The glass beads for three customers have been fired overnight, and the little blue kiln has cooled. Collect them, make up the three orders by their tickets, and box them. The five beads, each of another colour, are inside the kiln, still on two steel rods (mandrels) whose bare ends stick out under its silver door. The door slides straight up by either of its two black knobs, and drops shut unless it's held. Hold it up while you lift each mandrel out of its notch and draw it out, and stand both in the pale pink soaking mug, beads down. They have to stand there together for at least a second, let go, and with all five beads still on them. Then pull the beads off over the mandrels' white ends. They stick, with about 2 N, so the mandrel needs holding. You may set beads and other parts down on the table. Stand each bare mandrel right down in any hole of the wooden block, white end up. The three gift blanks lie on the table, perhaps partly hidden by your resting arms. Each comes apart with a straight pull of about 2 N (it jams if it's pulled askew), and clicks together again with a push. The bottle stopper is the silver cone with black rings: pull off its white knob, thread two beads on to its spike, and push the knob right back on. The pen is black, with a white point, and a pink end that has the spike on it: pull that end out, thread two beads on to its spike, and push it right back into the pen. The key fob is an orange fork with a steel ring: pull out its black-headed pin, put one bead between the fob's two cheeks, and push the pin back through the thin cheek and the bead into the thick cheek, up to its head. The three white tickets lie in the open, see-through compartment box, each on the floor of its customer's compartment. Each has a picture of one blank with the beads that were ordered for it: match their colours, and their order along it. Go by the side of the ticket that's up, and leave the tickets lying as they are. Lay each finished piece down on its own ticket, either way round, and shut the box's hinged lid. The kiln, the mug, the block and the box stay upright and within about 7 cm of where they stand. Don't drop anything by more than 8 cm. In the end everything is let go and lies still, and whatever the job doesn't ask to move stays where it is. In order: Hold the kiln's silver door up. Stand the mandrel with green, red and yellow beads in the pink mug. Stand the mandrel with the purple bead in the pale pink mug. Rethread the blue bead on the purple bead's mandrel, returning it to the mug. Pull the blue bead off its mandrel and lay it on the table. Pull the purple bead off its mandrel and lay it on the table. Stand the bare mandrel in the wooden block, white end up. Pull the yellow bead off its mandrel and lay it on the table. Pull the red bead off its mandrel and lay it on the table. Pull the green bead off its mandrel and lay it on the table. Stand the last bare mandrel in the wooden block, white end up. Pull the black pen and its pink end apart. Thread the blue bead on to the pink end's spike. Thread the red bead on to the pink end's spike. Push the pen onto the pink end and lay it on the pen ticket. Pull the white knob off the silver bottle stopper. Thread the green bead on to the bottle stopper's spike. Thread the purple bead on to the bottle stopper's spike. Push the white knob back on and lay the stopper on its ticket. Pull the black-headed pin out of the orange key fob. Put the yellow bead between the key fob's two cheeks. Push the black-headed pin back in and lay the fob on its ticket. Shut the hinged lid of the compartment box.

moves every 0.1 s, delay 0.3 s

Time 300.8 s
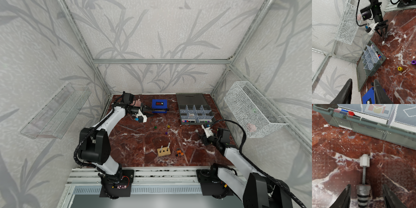C550 R594692327478573564595500532045 L503639343598520495480586453032

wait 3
R500502499
hold
R499503498499502500500 L502499500496497501500
R497506497499504501500 L504499500493495502500
R497507497499505501500 L509496500484488504500
R498506500501505500500 L514491499479482506500
R501505503502504500500 L518485500474476508505
R502505505502503500500 L521482504471472508505
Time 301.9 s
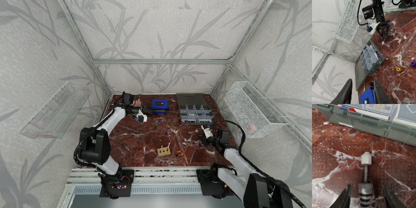C550 R593694325478575563595502531045 L503641344598521497481581445032

R502506505502502500500 L519485508468469508500
R502507505 L517491510465467509500
R501504505 L515492510465467509500
R501500505 L515487510466466509500
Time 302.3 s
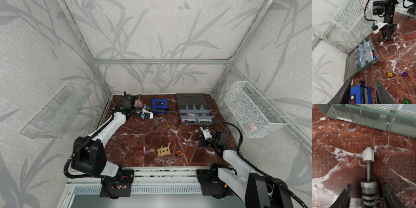C550 R593697325480575563596502528045 L510637342595530509488561421036

R501498505502501499494 L514483509467466509500
R501499503502501500494 L513485507467466510500
R500500502501500500493 L511490507465466510500
R501500502 L510498507463466511500
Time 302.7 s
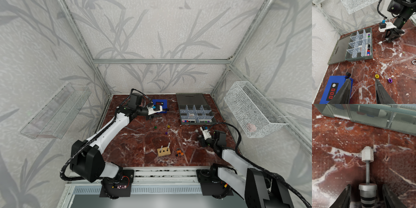C550 R593698325481574564596502527043 L517635342587545521508528404036

R501500502501500500494 L509502505463467512500
R500500502 L508501502465468512500
R500500502501500500465 L504500500473473510500
R500500500500500500467 L500501498480478509500
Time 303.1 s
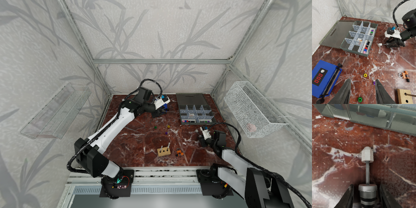C550 R593699326481574565596501527034 L524631344574563524537492408036

R500501499499500500478 L495502498488485507500
R500501499499500500478 L496500500495491505500
R500501499499500500478 L497498501500495503500
L499495503503497502500
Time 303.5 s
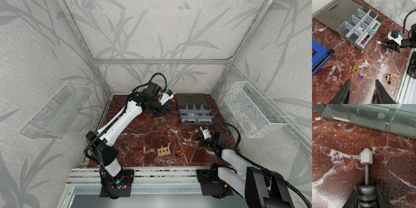C550 R593698326481574565596501527023 L525632344565572522554476419036

R500487499 L501493504504499501500
R500473499 L501493504505499501500
R499465500 L502493504505500501500
R500463503501499500490 L502496503504500501500
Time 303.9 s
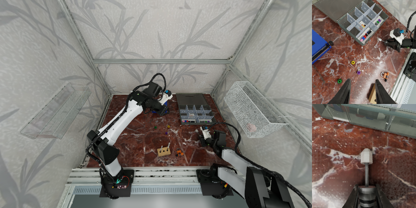C550 R593698326481574565596501527023 L524633343563575521558474423036

R491469504504493499490 L501496502
R482471505507486499490 L501498502
R469464513515475497490
R459454522523467496490
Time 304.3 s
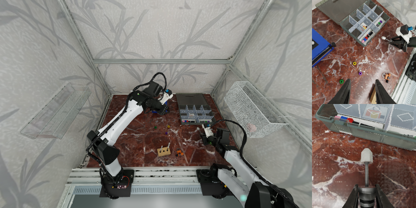C550 R593688327481572567596500527023 L524632344562575524558477422036

R453447527529461495490
R450443530533459495490
R450440532535458495490
R449437531537457496490
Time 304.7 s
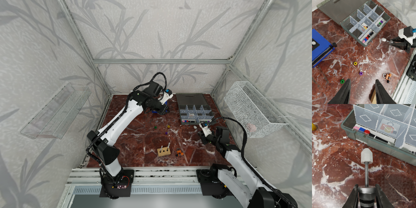C550 R584681329466565568586493550023 L524632344562575524559477422036

R448435530539457496490
R448435528539456496490
R447436525539456496490
R448438522539456497490
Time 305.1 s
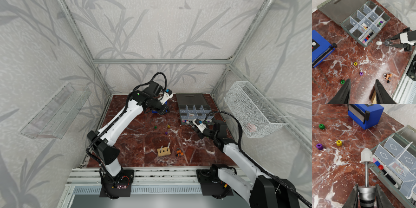C550 R570670338442550564561475575023 L524631344562575525558478422036

R449440518538456497490
R450443515537456497490
R451446512535456497490
R453452508532457497490
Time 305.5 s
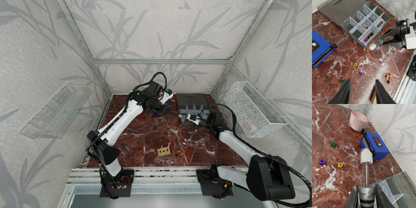C550 R556655347420535549527448581024 L524631344562575525558478422036

R463465501524465498490
R473477494517472499490
R486489488509482500490
R492494487504488501490
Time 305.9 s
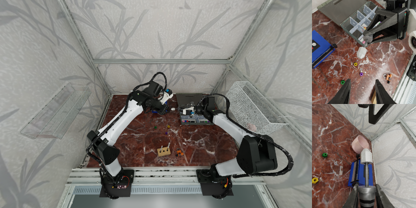C550 R541639357406527523492421560023 L524631344562575525558478422036

R496496488501492501490
R496494491500494502490
R496493493500495502490
R496492494500496502490
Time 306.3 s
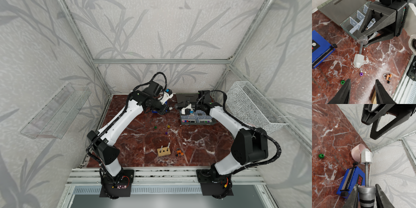C550 R539639355405527516486418555023 L524631344562575525558478422036

R496493495500496502490
R497496497499498502490
R499499498
hold
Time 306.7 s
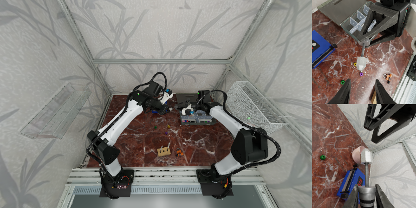C550 R538638354404526513485417554023 L524631344562575525558478422036

hold
hold
hold
hold
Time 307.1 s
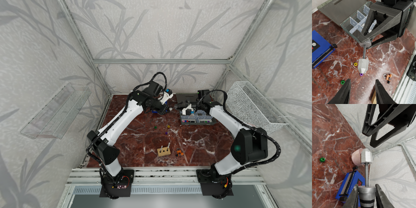C550 R538637353404525511485417554023 L524631344562575525558478422036

hold
R500502500
R501502500
hold
